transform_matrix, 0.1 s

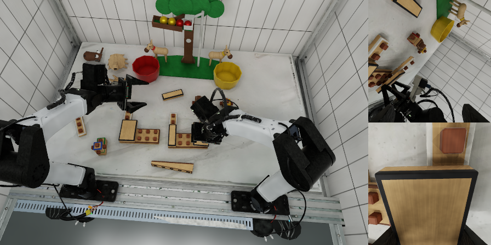R 222 -88 48, 17 21 -96, 7 -98 -20, 63. L 321 133 186, 39 -81 -43, 63 -11 77, 75. Camera -147 -41 847, 48 3 -88, 7 -100 1
right matrix: 0.982 0.073 0.175 0.222 0.036 -0.978 0.207 -0.088 0.186 -0.197 -0.963 0.048; gripper: 0.063
left matrix: 0.673 0.631 0.386 0.321 0.571 -0.110 -0.814 0.133 -0.471 0.768 -0.434 0.186; gripper: 0.075

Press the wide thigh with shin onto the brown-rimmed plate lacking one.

right matrix: 0.991 0.055 0.125 0.221 0.035 -0.987 0.159 -0.092 0.132 -0.153 -0.979 0.036; gripper: 0.022
left matrix: 0.672 0.632 0.385 0.321 0.570 -0.110 -0.814 0.133 -0.473 0.767 -0.434 0.186
